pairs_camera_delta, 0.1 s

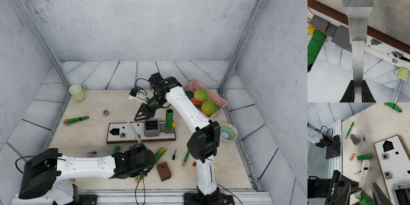R -77 68 747, -74 59 34, 10 -39 91, 32. L -68 208 801, 10 -33 94, -90 37 22, 12. Camera 881, 0 -65 -76

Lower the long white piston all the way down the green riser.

R: position x=+1 y=+0 z=+1 rotation rx=+0.0 ry=+0.3 rz=+0.0 grip=+1 | L: position x=+8 y=-17 z=-13 rotation rx=+3.9 ry=+1.3 rz=-2.4 grip=-12
